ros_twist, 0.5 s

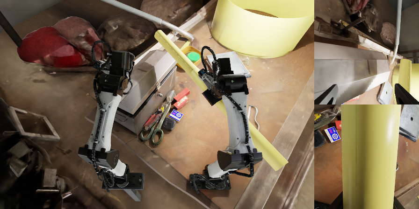R 305 -211 344, 48 -8 -87, 49 -80 34, 54. L 386 201 413, 81 17 -56, 58 -38 72, 83. Camera -192 16 997, 56 3 -83, 2 -100 -3

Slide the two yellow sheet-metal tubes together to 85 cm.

right_twist: {linear: {x: -0.047, y: -0.132, z: -0.027}, angular: {x: 0.08, y: 0.04, z: -0.43}}
right_gripper: {position: 0.013}
left_twist: {linear: {x: -0.001, y: 0.001, z: -0.002}, angular: {x: 0.00, y: 0.01, z: 0.00}}
left_gripper: {position: 0.084}
